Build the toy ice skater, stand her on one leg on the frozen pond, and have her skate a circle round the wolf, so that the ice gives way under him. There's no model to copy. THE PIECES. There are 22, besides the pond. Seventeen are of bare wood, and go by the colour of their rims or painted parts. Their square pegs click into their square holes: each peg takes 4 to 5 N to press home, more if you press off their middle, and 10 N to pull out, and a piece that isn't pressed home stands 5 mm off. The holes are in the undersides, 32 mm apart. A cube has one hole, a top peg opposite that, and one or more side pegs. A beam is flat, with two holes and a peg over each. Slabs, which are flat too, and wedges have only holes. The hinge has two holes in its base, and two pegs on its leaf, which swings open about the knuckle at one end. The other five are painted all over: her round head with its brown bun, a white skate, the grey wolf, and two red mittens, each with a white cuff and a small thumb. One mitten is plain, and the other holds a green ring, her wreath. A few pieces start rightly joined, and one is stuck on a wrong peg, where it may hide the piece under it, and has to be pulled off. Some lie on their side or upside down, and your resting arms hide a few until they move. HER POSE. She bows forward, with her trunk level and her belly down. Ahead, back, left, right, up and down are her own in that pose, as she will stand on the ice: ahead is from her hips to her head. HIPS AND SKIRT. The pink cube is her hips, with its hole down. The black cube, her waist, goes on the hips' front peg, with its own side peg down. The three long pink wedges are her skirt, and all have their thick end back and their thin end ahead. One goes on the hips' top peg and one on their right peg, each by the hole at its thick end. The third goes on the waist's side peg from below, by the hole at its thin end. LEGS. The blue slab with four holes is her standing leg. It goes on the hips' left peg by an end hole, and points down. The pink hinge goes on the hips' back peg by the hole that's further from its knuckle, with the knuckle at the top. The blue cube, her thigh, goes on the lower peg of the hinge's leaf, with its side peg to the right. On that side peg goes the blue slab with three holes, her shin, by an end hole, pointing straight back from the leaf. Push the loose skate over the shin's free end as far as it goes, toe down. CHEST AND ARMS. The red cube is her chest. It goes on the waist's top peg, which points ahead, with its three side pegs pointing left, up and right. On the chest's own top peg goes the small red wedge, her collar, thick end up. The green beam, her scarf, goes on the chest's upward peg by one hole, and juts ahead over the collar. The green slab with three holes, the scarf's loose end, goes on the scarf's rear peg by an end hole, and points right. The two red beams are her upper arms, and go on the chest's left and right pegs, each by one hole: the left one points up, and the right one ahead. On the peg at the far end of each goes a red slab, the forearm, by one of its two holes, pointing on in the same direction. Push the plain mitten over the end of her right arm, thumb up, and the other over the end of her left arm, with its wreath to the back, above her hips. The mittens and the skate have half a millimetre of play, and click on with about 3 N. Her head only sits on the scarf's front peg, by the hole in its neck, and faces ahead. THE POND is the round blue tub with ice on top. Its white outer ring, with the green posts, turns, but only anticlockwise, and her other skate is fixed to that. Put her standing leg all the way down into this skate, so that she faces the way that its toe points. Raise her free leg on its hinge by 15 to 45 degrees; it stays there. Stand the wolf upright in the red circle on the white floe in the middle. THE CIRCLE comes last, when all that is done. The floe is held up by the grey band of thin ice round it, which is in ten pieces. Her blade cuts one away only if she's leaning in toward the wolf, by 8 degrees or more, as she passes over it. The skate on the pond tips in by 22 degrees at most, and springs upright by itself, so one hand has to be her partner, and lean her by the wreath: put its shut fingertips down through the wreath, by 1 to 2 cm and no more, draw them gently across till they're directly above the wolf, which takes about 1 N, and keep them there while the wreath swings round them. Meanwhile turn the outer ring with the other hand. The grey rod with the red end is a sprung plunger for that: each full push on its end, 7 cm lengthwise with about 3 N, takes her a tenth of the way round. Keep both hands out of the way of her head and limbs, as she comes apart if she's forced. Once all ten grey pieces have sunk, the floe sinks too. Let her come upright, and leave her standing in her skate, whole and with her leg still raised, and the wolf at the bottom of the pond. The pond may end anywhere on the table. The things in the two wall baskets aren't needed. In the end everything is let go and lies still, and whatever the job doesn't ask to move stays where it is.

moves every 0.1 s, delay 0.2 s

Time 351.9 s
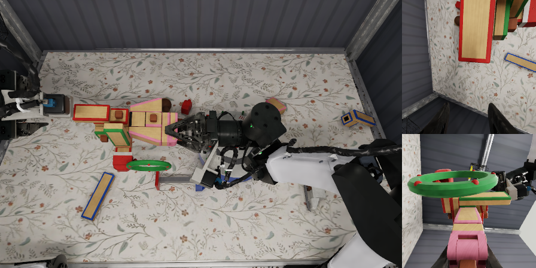C560 R487616317401488495513403480031 L434602319523586545501547411047

R500489502505501503490 L502502498
R504489502499500503490 L499501513
R507489503494500502490 L497502528501501499500
R510488503489500501490 L495504542502500499500
